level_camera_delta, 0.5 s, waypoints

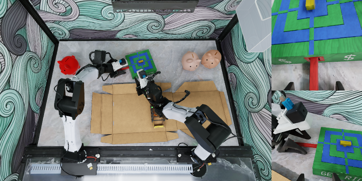R 14 772 364, -44 31 84, 89 0 46, 33. L -87 867 470, 69 64 35, 31 17 -93, 50. Camera 893, 0 94 35, 100 0 0

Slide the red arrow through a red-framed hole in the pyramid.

R500500500500500500501 L420503472479501486501
